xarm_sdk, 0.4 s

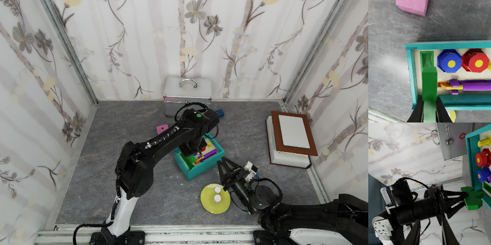R 227 -87 208, 87 48 9, -8 32 -94, 29. L 307 32 143, 14 9 -99, 47 -88 -2, 16. Camera -127 59 881, 63 -1 -78, -1 -100 0
right.set_servo_cartesian([227.2, -86.8, 208.0, -84.5, 18.7, -59.4])
right.set_gripper_position(255)
left.set_servo_cartesian([306.7, 31.7, 143.1, -178.9, -9.5, 28.0])
left.set_gripper_position(142)

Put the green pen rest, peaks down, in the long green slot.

right.set_servo_cartesian([227.2, -86.9, 207.5, -84.6, 18.7, -59.5])
right.set_gripper_position(266)
left.set_servo_cartesian([312.9, 39.8, 135.0, -179.7, -13.2, 29.3])
left.set_gripper_position(0)
